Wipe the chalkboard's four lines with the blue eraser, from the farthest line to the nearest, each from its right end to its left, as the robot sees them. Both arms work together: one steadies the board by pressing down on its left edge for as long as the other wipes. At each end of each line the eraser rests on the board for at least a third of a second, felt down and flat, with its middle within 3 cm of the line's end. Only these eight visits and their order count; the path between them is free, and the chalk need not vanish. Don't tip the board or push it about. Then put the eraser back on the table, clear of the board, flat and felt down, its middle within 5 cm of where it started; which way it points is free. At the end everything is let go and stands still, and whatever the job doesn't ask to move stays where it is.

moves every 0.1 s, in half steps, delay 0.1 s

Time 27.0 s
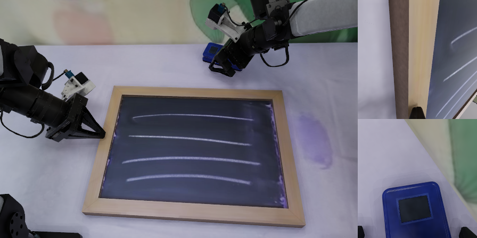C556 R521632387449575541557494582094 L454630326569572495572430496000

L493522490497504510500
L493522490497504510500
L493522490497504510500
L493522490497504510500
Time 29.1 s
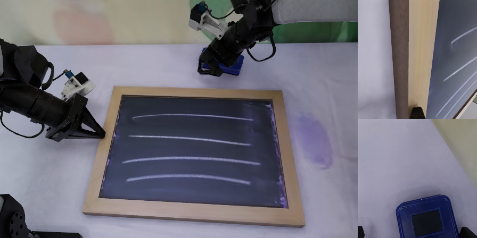C556 R514630381455584531555498584094 L454630326569572495572430496000

R517518486493504490500 L493522490497504510500
R516516488493504490500 L493522490497504510500
R515516487494504492500 L493522490497504510500
R512514489494502492500 L493522490497504510500
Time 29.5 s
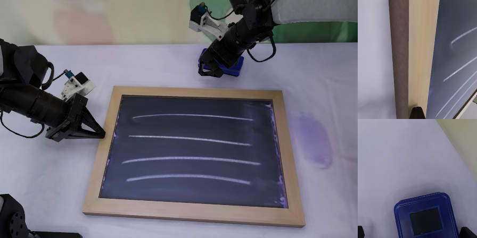C556 R515630380457585530556499583094 L454630326569572495572430496000

R509512491496502495500 L493522490497504510500
R505510494 L493522490497504510500
R502506496 L493522490497504510500
R502506496 L493522490497504510500
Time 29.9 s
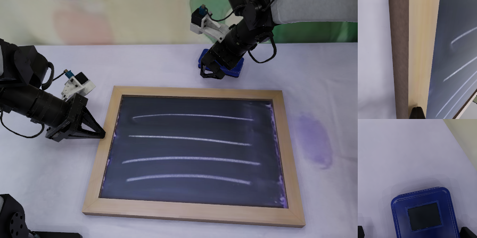C556 R516631380459587529557499582094 L454630326569572495572430496000

R502506496 L493522490497504510500
R500504497 L493522490497504510500
L493522490497504510500
L493522490497504510500
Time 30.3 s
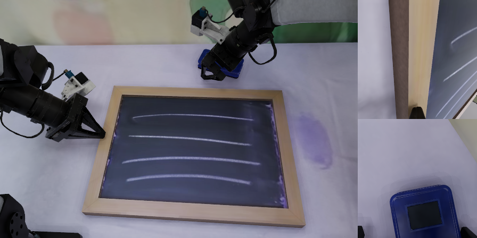C556 R516632379460587529557499582094 L454630326569572495572430496000

L493522490497504510500
R503498498500490500500 L493522490497504510500
R507498493500480500500 L493522490497504510500
R509500491500478500500 L493522490497504510500
R508498487500474503500 L493522490497504510500
R513498488500472503500 L493522490497504510500
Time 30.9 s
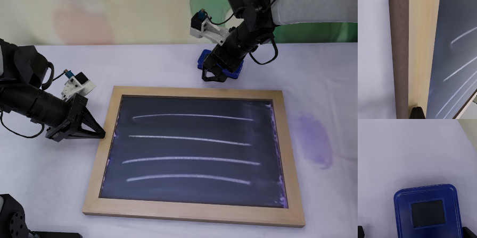C556 R516633378459587526552498586094 L454630326569572495572430496000

R512498489500476503500 L493522490497504510500
R509496491500482503460 L493522490497504510500
R503496493500488503460 L493522490497504510500
R498496494500490503460 L493522490497504510500
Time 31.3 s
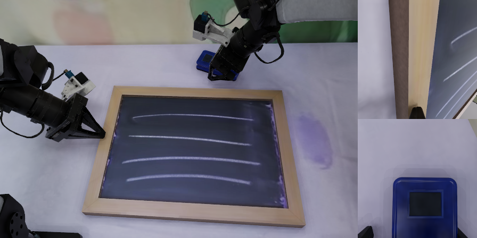C556 R518633377457587523544498590066 L454630326569572495572430496000

R499496496500492503460 L493522490497504510500
R499494496500494503460 L493522490497504510500
R500496497498496504460 L493522490497504510500
R500496500500498503460 L493522490497504510500
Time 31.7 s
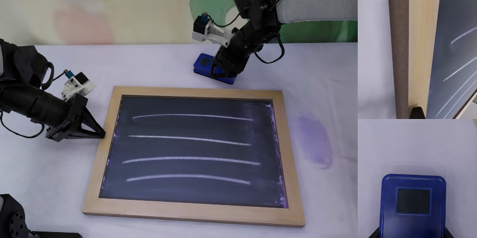C556 R518633376456587522542498591054 L454630326569572495572430496000

R500496500 L493522490497504510500
L493522490497504510500
L493522490497504510500
L493522490497504510500
L493522490497504510500
L493522490497504510500
L493522490497504510500
L493522490497504510500
L493522490497504510500
L493522490497504510500
L493522490497504510500
L493522490497504510500
L493522490497504510500
R501488502 L493522490497504510500
R500478500 L493522490497504510500
R502462496500506500490 L493522490497504510500
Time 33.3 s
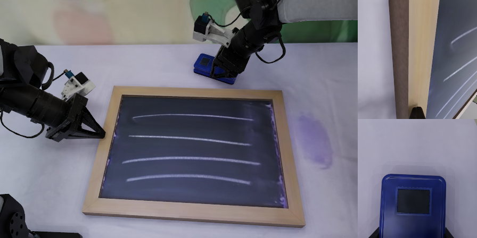C556 R518633376455587521541499591054 L454630326569572495572430496000

R504446495501512502490 L493522490497504510500
R506430488504526502490 L493522490497504510500
R509418481506538501490 L493522490497504510500
R516422471507548500490 L493522490497504510500
